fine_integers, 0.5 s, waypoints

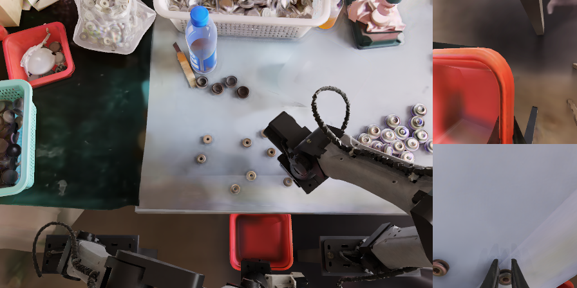R 185 -164 19, 6 -7 -100, -79 -62 -1, 16. L -24 -79 -67, 41 -25 -88, -91 -1 -42, 9. Camera -1 8 864, 29 2 -96, 1 -100 -2
18543,-16421,1948,27941,-13558,1312,1556,-2370,-7907,-6690,-20134,21172,-7172,884

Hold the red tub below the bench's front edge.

18414,-16572,1607,27704,-13679,1244,1412,-2382,-7259,-6579,-20013,21396,-7063,0
